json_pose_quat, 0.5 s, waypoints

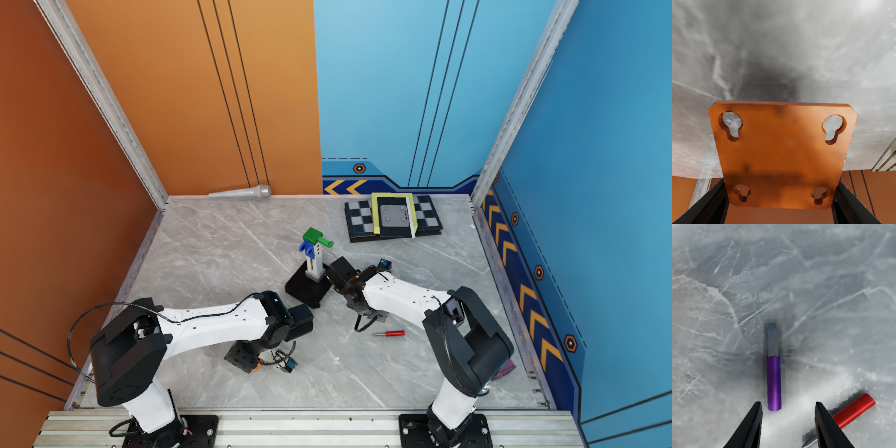R 288 -170 64, 36 -28 -89, -47 -88 9, 37. L 175 163 75, 19 49 -85, -92 38 2, 70. Camera -126 -66 896, 64 0 -77, 0 -100 0
{"right": {"position": [0.288, -0.170, 0.064], "rotation": [0.097, 0.945, -0.227, 0.213], "gripper": 0.037}, "left": {"position": [0.175, 0.163, 0.075], "rotation": [0.224, -0.532, 0.801, 0.160], "gripper": 0.070}}

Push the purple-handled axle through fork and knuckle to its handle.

{"right": {"position": [0.285, -0.167, 0.062], "rotation": [0.102, 0.915, -0.232, 0.313], "gripper": 0.038}, "left": {"position": [0.162, 0.210, 0.089], "rotation": [0.221, -0.558, 0.783, 0.164], "gripper": 0.057}}
